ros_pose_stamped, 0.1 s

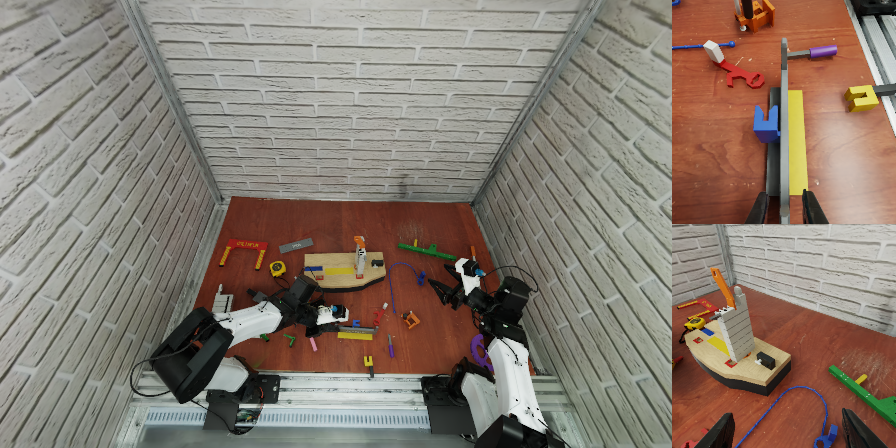R 266 -257 209, 75 63 -22, 65 -76 1, 70. L 165 44 58, -5 -76 -65, -100 6 0, 22. Camera -107 56 915, 62 -1 -79, 1 -100 2
right_pose: {position: {x: 0.2656, y: -0.2568, z: 0.2091}, orientation: {x: -0.731, y: -0.271, z: -0.589, w: 0.213}}
right_gripper: {position: 0.0697}
left_pose: {position: {x: 0.1653, y: 0.0445, z: 0.0583}, orientation: {x: 0.621, y: -0.661, z: 0.287, w: 0.308}}
left_gripper: {position: 0.0221}

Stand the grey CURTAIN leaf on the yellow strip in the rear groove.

right_pose: {position: {x: 0.2657, y: -0.2568, z: 0.2093}, orientation: {x: -0.731, y: -0.271, z: -0.589, w: 0.213}}
right_gripper: {position: 0.0686}
left_pose: {position: {x: 0.1658, y: 0.0395, z: 0.0545}, orientation: {x: 0.623, y: -0.660, z: 0.287, w: 0.306}}
left_gripper: {position: 0.0218}
